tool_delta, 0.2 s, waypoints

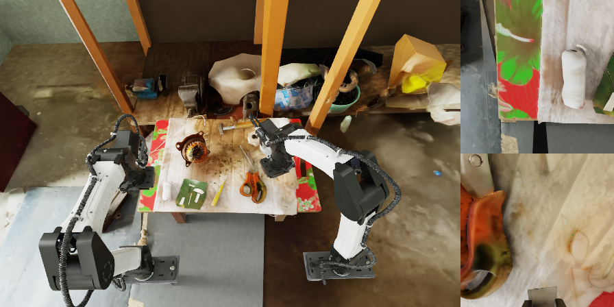R 143 843 415, 0 100 1, 93 0 37, 14. L -294 784 353, -1 99 17, 100 0 2, 20. Camera 916, -1 86 51, 100 2 0

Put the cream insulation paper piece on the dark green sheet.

R525441504502505462496 L500500500500500500499
